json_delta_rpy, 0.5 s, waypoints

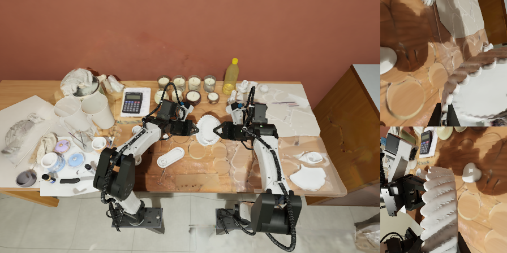R 307 -118 221, 38 70 -61, 24 -71 -66, 31. L 346 -28 156, 20 -76 -61, -36 -64 68, 7. Camera -110 -14 948, 51 2 -86, 2 -100 -1

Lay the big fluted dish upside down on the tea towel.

{"right": {"position": {"x": 0.0, "y": 0.9, "z": 0.9}, "rotation": {"roll": 0.0, "pitch": 0.0, "yaw": 0.5}, "grip": 0.19}, "left": {"position": {"x": -0.3, "y": -0.2, "z": -0.1}, "rotation": {"roll": 0.0, "pitch": -0.1, "yaw": 0.0}, "grip": 0.41}}
